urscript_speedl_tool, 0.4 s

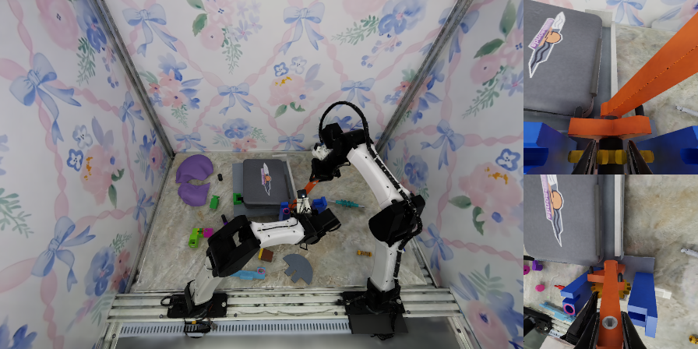R 202 670 506, -32 94 11, 95 31 9, 20. L 154 775 438, -3 54 84, 99 -10 10, 28. Camera 900, 0 78 62, 100 0 0

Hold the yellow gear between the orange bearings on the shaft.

speedl(in_tool([-0.013, 0.032, 0.015, -0.16, -0.04, 0.00]), a=5) # right
rq_move(238) # right
speedl(in_tool([0.000, 0.000, 0.000, 0.00, 0.00, 0.00]), a=5) # left
rq_move(178) # left
